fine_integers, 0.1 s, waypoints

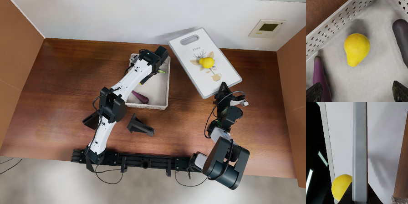R 376 -349 219, 100 -5 0, 0 3 -100, 10. L 447 51 137, 28 30 -91, 77 -64 3, 73. Camera 6 -33 945, 33 2 -94, 7 -100 0
37595,-34914,21939,-11648,12540,-12276,1002,44652,5147,13747,-26473,-12580,-5766,7277

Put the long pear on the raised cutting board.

37539,-34798,22523,-11593,12309,-12303,80,44514,5605,11560,-25967,-12513,-5498,7324
